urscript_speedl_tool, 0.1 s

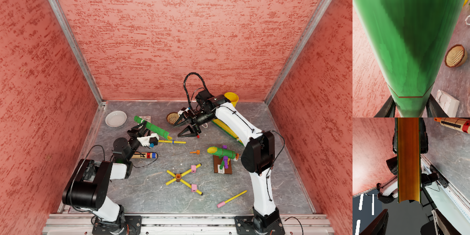R 13 625 437, -88 27 -39, 35 92 -16, 58. L -139 691 510, 45 -4 89, 36 92 -14, 40. Camera 883, 1 77 63, 100 -1 0

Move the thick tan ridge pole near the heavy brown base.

speedl(in_tool([0.000, 0.000, 0.000, 0.00, 0.00, 0.00]), a=5) # right
rq_move(96) # right
speedl(in_tool([0.000, 0.000, 0.000, 0.00, 0.00, 0.00]), a=5) # left
rq_move(255) # left
